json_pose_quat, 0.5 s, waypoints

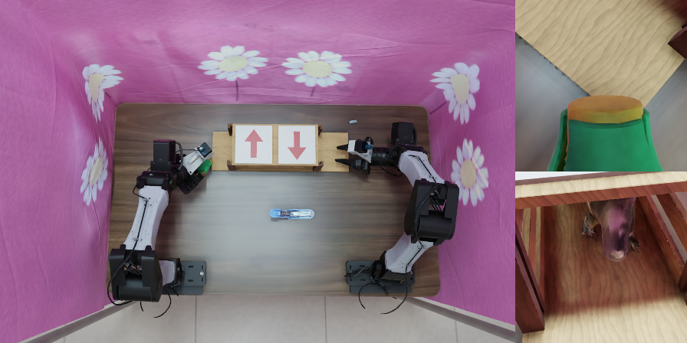R 352 -194 61, 15 91 -38, 99 -17 -2, 36. L 302 235 71, 27 -37 -89, -77 -64 3, 45. Camera 82 57 1314, 17 0 -99, 0 -100 0
{"right": {"position": [0.352, -0.194, 0.061], "rotation": [0.365, -0.637, -0.532, -0.422], "gripper": 0.036}, "left": {"position": [0.302, 0.235, 0.071], "rotation": [0.114, 0.880, -0.410, 0.209], "gripper": 0.045}}

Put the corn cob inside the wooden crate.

{"right": {"position": [0.353, -0.194, 0.065], "rotation": [0.364, -0.634, -0.534, -0.426]}, "left": {"position": [0.360, 0.204, 0.073], "rotation": [0.205, 0.699, -0.652, 0.211], "gripper": 0.000}}
